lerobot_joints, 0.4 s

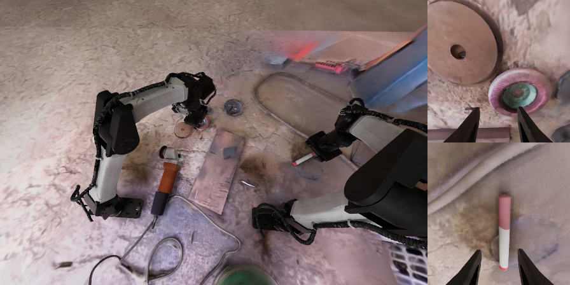R joints -29 98 60 -48 1 30, 263 -462 47, 5 -5 -100, -87 -50 -2, 47. L joints -36 138 118 -69 0 -108, 380 32 38, 1 -1 -100, 95 -32 2, 49. Camera 22 -81 626, 41 5 -91, 7 -100 -3
{"right_j1.pos": -29.5, "right_j2.pos": 98.0, "right_j3.pos": 60.1, "right_j4.pos": -48.0, "right_j5.pos": 0.7, "right_j6.pos": 30.4, "right_grip.pos": 50, "left_j1.pos": -36.0, "left_j2.pos": 137.8, "left_j3.pos": 117.7, "left_j4.pos": -68.8, "left_j5.pos": 0.2, "left_j6.pos": -107.7, "left_grip.pos": 52}

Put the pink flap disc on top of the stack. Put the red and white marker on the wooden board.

{"right_j1.pos": -29.9, "right_j2.pos": 97.3, "right_j3.pos": 59.5, "right_j4.pos": -46.4, "right_j5.pos": 0.2, "right_j6.pos": 29.7, "right_grip.pos": 49, "left_j1.pos": -36.1, "left_j2.pos": 136.7, "left_j3.pos": 117.6, "left_j4.pos": -67.6, "left_j5.pos": 0.4, "left_j6.pos": -108.3, "left_grip.pos": 51}
